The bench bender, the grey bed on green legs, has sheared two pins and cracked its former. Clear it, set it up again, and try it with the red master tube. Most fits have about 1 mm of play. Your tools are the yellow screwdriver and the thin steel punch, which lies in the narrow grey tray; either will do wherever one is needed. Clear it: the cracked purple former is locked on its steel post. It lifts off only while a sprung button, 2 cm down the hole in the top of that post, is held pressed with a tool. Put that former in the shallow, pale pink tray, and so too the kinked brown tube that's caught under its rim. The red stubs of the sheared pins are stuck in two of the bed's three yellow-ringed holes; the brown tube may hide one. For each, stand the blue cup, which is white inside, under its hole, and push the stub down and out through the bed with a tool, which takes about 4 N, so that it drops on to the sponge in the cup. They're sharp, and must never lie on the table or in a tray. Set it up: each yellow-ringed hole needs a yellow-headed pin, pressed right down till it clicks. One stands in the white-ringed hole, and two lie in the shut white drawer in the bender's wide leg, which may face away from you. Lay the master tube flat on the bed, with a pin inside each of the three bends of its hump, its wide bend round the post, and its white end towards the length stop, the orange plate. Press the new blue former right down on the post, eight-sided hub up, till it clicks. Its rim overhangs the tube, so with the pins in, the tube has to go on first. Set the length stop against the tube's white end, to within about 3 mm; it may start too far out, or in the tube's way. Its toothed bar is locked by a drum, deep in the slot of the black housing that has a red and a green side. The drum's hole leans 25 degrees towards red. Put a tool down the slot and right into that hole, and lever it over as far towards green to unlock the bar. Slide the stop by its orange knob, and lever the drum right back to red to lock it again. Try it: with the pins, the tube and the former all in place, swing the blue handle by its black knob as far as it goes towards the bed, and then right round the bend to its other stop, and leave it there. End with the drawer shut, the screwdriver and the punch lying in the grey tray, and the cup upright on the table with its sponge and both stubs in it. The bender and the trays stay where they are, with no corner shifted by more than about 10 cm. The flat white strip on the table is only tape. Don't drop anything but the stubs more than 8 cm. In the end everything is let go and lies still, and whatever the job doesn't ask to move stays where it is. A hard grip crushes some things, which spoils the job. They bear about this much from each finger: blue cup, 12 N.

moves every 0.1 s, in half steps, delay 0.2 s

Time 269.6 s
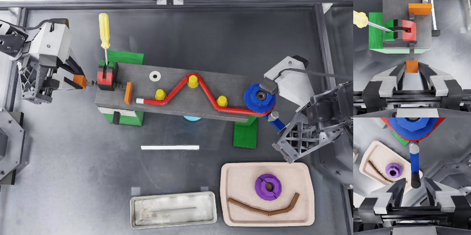C573 R556656287498600505577498564034 L450655318553585495490501401021

L513498498
L511498499
L511498499
L509500499
L511498499
L506500500
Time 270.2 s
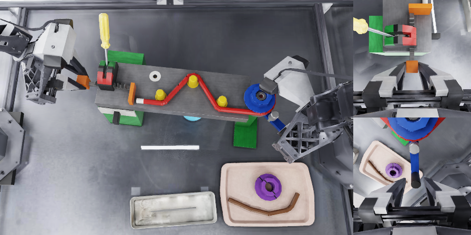C573 R556656287498600505577498564034 L451655318553585495490501401021

L504500499
hold
hold
hold
hold
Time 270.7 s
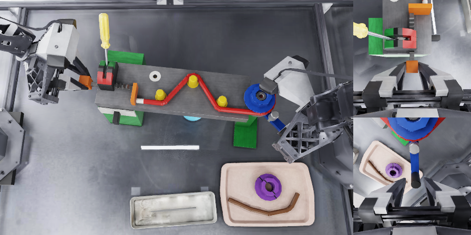C573 R556656287498600505577498564034 L452655317553585494489500401021

L500500500499500502516
L500498500500500500516
L499500502502500501514
hold
L497502503
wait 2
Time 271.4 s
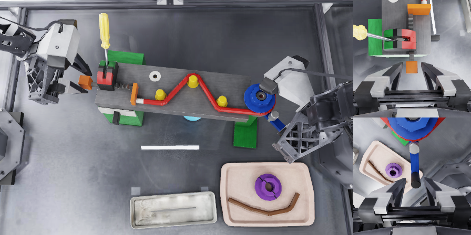C573 R556656287498600505577498564034 L453655317553585494488501401036

L485464508495500496500
L470430516490500491500
L482426530479502481500
L500444535471502472500
L516456543460504467500
L523458547455504463500
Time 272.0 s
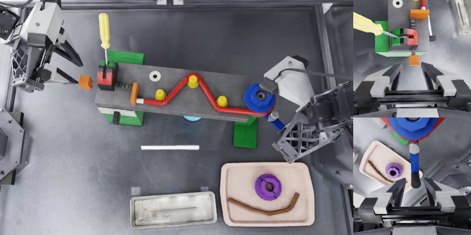C573 R556656287498600505577498564034 L450646320558581487487493401036

L526452550450504457500
L528452553448504457500
L526450550450506457500
L525450548453506456500
L521452546456506459500
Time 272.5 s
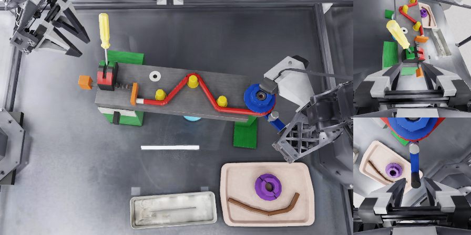C573 R556656287498600505577498564034 L454638331576553461479463409036

L519454546460506460500
L512466529475504473500
L502478513490502484500
L497486503499502491500
L497488501502500494500
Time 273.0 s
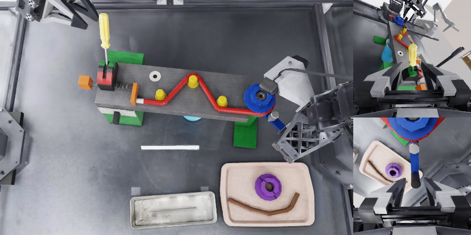C573 R556656287498600505577498564034 L459631340583521449467445423036

L498490499
L498490499
L498492499
L498492499
L498496499
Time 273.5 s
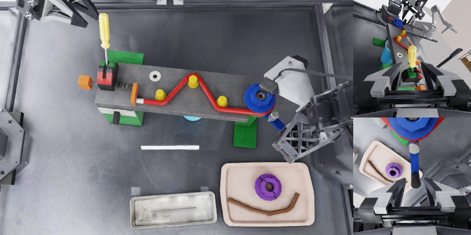C573 R556656287498600505577498564034 L459630340584519448465445424036

L499496497
hold
L499496497
hold
hold
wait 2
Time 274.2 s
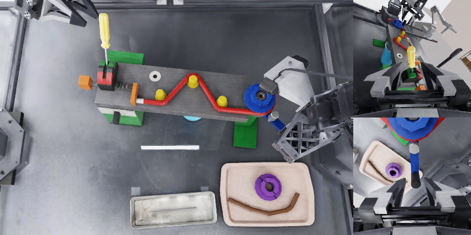C573 R556656287498600505577498564034 L459629340584518449465446423036

hold
L513506491
L524508484
L529510480
L524510478
L518508483
L517508484
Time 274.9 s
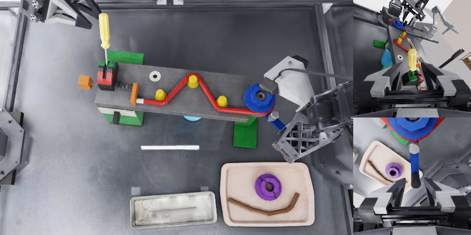C573 R556656287498600505577498564034 L462630339584519449465447423036

L517508484
L518510483
L517508484
L517508484
L514510488
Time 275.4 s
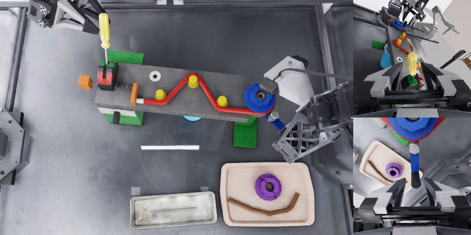C573 R556656287498600505577498564034 L465631337584519449465447423036

L510508488
L504508493
L502506494
L502506494
L502506492
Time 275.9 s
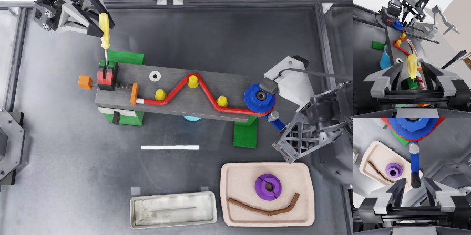C573 R556656287498600505577498564034 L467631336584519449465447423036

L502504494
L503504497
hold
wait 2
L500502500497498501464
L500502500497498501465
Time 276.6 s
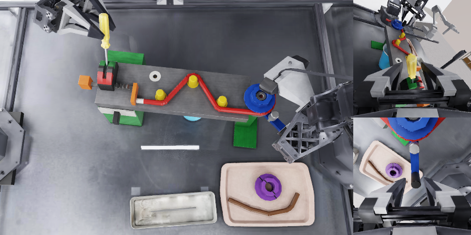C573 R556656287498600505577498564034 L467632335584519449465447423036

L500500500500500500478
L500500500499500502485
L500500500499500502485
L500500500499500502485
hold
hold
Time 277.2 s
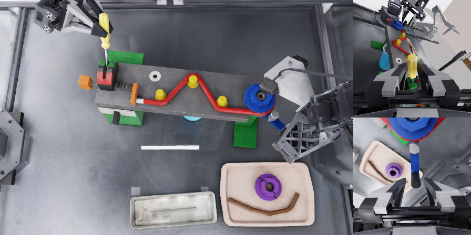C573 R556656287498600505577498564034 L467632335584519449466446423016

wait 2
L497492489517500499490
L497488476532500497490
L495482467544500495490
L496482465546500493490
L495486463546500493490
L495488461546498493490
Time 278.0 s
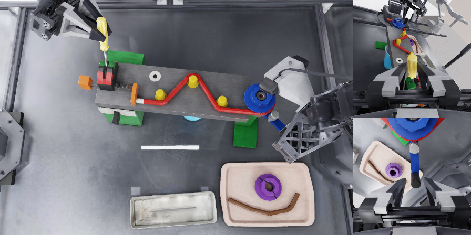C573 R556656287498600505577498564034 L467630331584527453465461415016

L495494461545498495490
L495496461545498495490
L495500461545500495490
L495502461545500495490
L495506463545498495490
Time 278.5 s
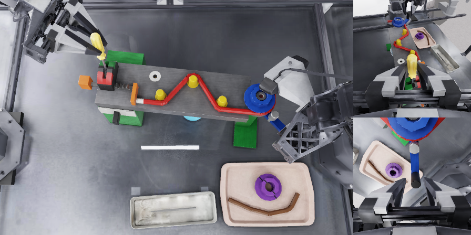C573 R556656287498600505577498564034 L466627322585539465464495407016

L495510463545498495490
L494514465544498495490
L496516465544500495490
L497518470541498496490
L498520474534498498490
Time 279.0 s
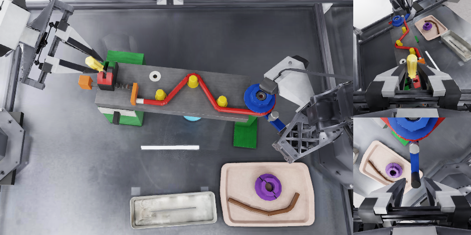C573 R556656287498600505577498564034 L465628313587545480464530411016

L498518479528498498490
L499514489517500499490
L500514492515500500490
L500516492515498500490
L501516490519498500490
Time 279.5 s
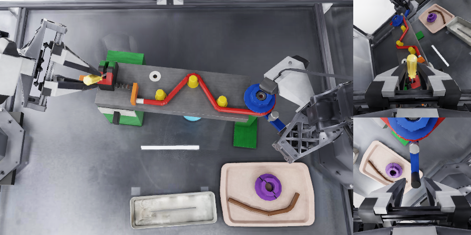C573 R556656287498600505577498564034 L464630308588547491465550421016

L501516490517498499490
L500516494517498499490
L501512496510498501490
L502510501
L503506503
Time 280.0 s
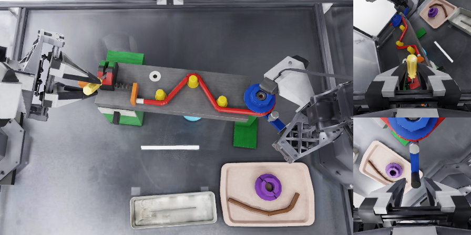C573 R556656287498600505577498564034 L464632305589546497466561428016

L501506503
L501506503
L502508501
L501508503
L501508503
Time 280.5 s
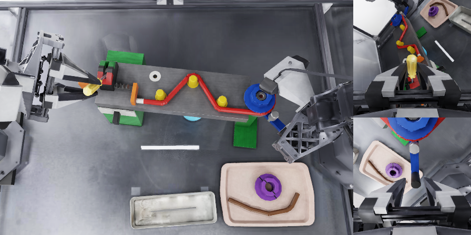C573 R556656287498600505577498564034 L464632304589546498466561429016

L501506503
L501506503
L501506503
L501506503
L501506503
L501506503
R500502500500498500466 L502498513483500501490
R498500499499498502466 L504492522468500503490
R500500500499500502481 L503474518465500504490
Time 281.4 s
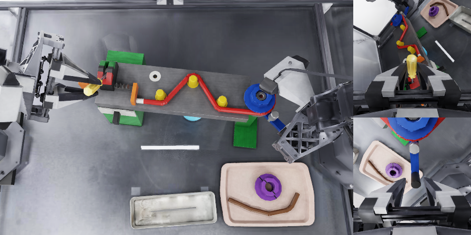C573 R556656287498600505577498564027 L464632305589546497466561429016

R500502500500498500483 L502458507472500502490
R498500499500500500483 L499442489483500501490
R500500500500498500483 L499426475492500500490
R488500492499514502490 L504420459507510498490
R476502482497530501490 L509420450520522498490
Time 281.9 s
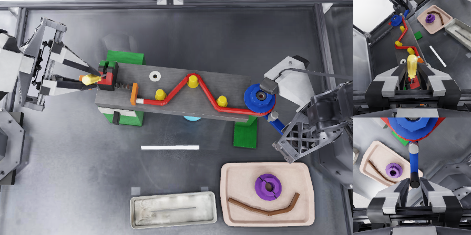C573 R556656287498600505577499564018 L464627307587549489465545418016

R465502477499542502490 L514440454530530499490
R461500476500546500490 L517460457534536500490
R460500479500546500490 L522482455537542501490
R460500481498544499490 L525494451541546504490
R459502483499542497490 L529508446544552505490
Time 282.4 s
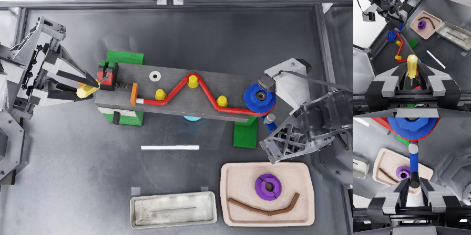C573 R551656285498600505590500543018 L467618297583553481449557436016

R458502487500544500490 L530520442549556505490
R455500488500544500490 L530536444549556505490
R456502493500544500490 L530544442549554505490
R456500495500544500490 L530556444549554505490
R455502497500544500490 L532562445549554505490
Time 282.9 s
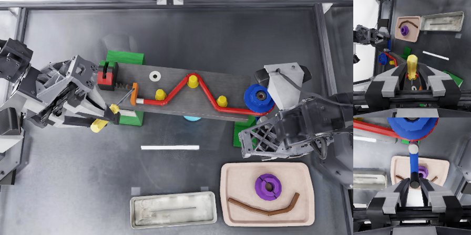C573 R542657283500600505600500510018 L472626284568567470427567486016

R470500497500528500490 L531568447549554505490
R485502500500512500490 L532572445549554503490
R488500498 L534578444549556503490
R490500497 L534580444549556503490
R505500497497488501490 L535582446549556505490
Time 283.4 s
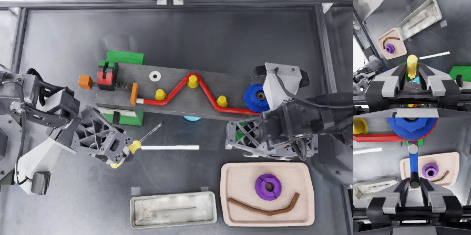C573 R538657284501600506599499490018 L477646271549582473430557543016

R520500498497470501490 L535582446549556505490
R534500500498458499490 L535578446549556503490
R544500501500454500490 L535576446547556502490
R547500504500454500490 L535562448546552501490
R546500508500454500490 L533554454544548501490
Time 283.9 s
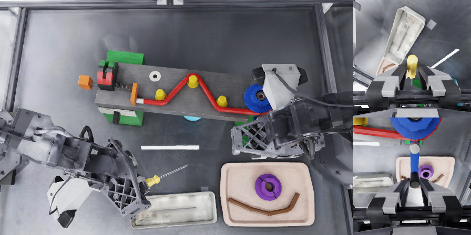C573 R541657283500600504600500507018 L482669260534593487457527586016

R545500512501454498490 L531538459538542499490
R545502516501454498490 L527530466534538500490
R544500520501454498490 L521506479520524498490
R541500523501456498490 L516490490508510496490
R540502527501456498490 L511480499
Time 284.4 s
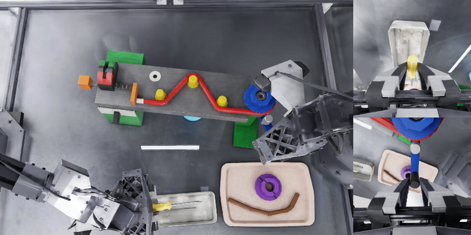C573 R550657284498600504590500543018 L486684251528596504488499599016

R539502529501456498490 L510478501
R534502531501456498490 L510478501
R536502534501458496490 L512476502
R530502539501458498490 L508482502
R527502540501458498490 L505484504
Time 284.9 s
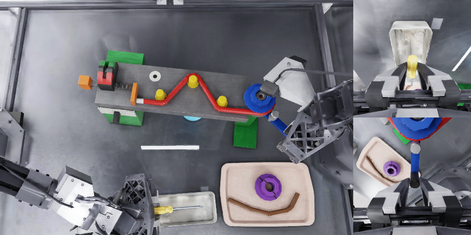C573 R558657288497600504568500573018 L487684250528596506491497600016

R524502543501458498490 L504486501
R520502544501458498490 L504486501
R517502547501460498490 L502490501
R512500548501460498490 L502492501
R510502549501460498490 L501496503
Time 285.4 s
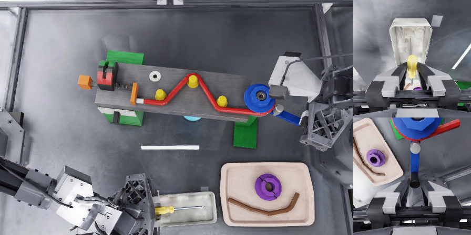C573 R564657295496600502537500593018 L487683250529595505491497600016

R506502550502460501490
R502502534502478501490
R500502519
R498502512
R499502510
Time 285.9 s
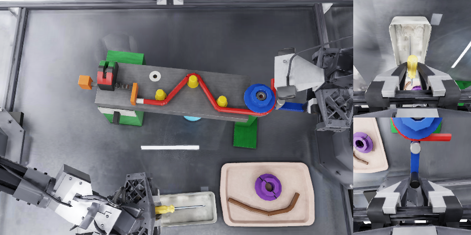C573 R567657302495600501507499600018 L487682250530595505491497600016

R499502510
R499502510
R499502510
R498502512
R499502510
R498502512503504499517 L499524497
R499502510501502498517 L497548497
R498488506500508500514 L494560498
R500474494498512499500 L490568499
R498448493499510502500 L487566500503500505490
R497436495 L487564502502500507490
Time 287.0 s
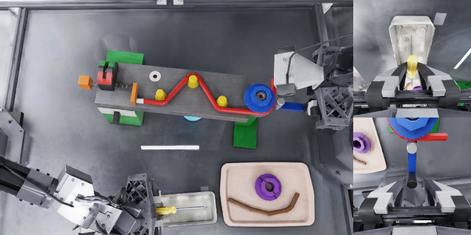C573 R567656304496600502509498600034 L489685250532595504491499600016

R495448496 L487550500502500507490
R495456496 L487536500502498507490
R497456497 L487530502503498505490
R497458497 L487526502503498505490
R497464497 L487526500502500507490
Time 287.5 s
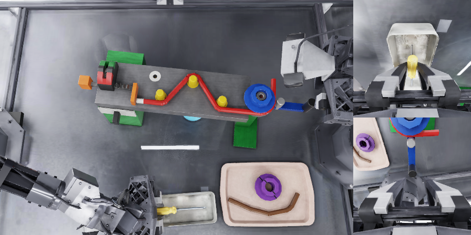C573 R567647303496600502512498599034 L489691250532595504491498600016

R495468496 L487526500502500507490
R497472497 L487522500
R497474495 L492512500
R497478497 L496506499
R497476497 L498504499
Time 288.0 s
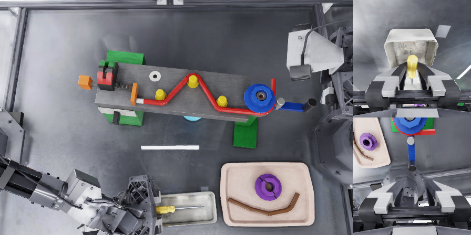C573 R567641303496600503512498599034 L487694250530595505491497600016

R495480496 L499502497
R495484496
R497490497
R497494497
R497496497
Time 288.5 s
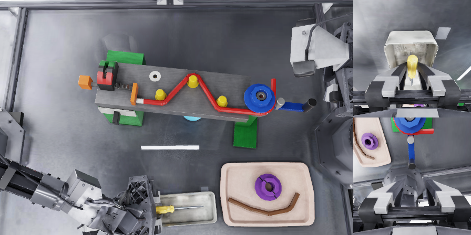C573 R567638303496600503512498599034 L487694250530595506491497600016

R495494496
R497496497
hold
hold
hold
hold
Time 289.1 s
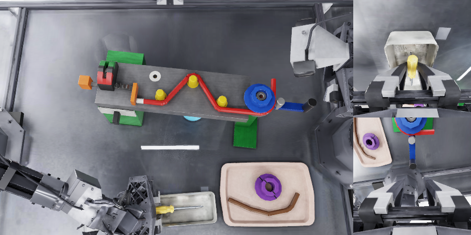C573 R567637303495600502512498599034 L487694250530595506491497600016

L500498500500500500514
L500498500500500500511
L501498498500500500509
hold
hold
hold
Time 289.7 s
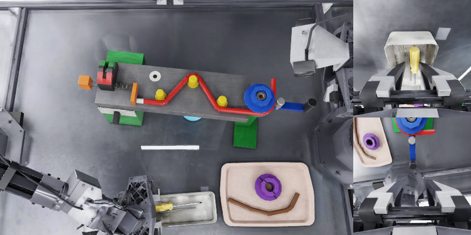C573 R567637303495600502512499599034 L487694250530595506491497600026

hold
hold
L502478501
L503454499
L501416498
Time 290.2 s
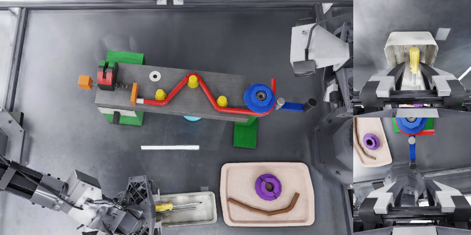C573 R567637303495600502512499599034 L487694250529596506491497599026

L499382496
L497362495497502495500
L494356498497502495500
L497400497497502495500
L499444497
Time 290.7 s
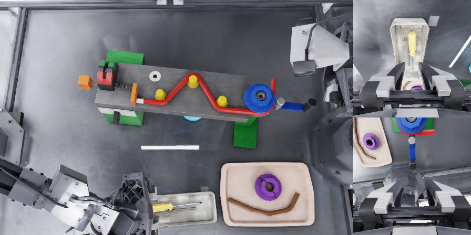C573 R567637303495600502512499599034 L486677250528596507490496599026

L501476496
L504482499
L505480497
L503482499
L503484497
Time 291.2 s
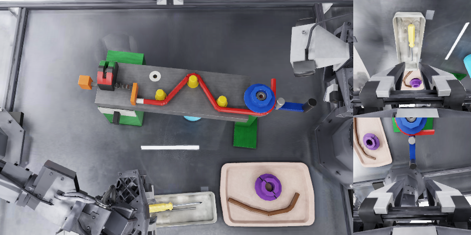C573 R567637303495600502512499599034 L485669250528596506490497599026

L503492499
L503496499
hold
hold
hold
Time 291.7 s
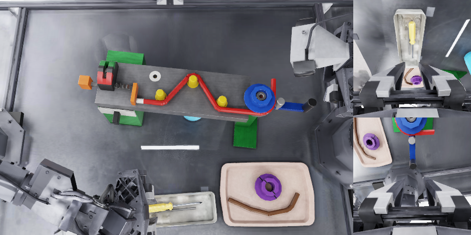C573 R567637303495600502512499599034 L486668250530595506490497599026

hold
hold
hold
hold
hold
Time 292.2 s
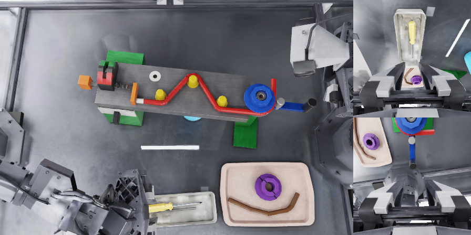C573 R567637303495600502512498599034 L486667250530595505490497599026

hold
hold
hold
hold
hold
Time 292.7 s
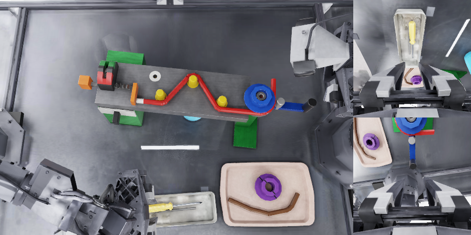C573 R567637303495600502512498599034 L486667250530595505490497599026

done
